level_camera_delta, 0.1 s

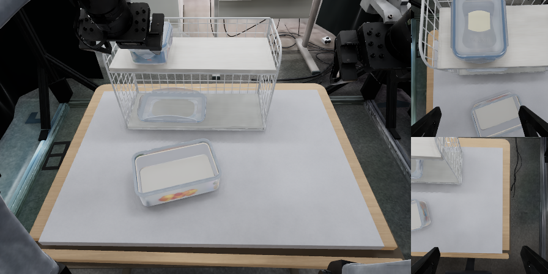R 248 251 343, 0 89 46, 100 -1 2, 95. L -142 265 458, 3 85 52, 100 0 -6, 93. Camera 556, -1 75 66, 100 1 0

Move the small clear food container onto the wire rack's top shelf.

R500500500 L499496500502499500501
